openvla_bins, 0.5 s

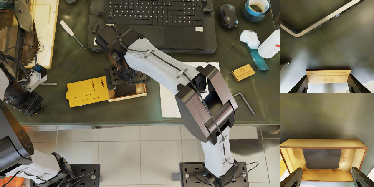R -41 -36 851, -4 31 95, 98 -19 10, 85. L -363 36 849, -4 34 94, 88 46 -13, 67. Camera 823, 3 -31 -95

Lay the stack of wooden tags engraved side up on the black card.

182 117 119 127 127 120 244 127 123 120 134 125 128 70
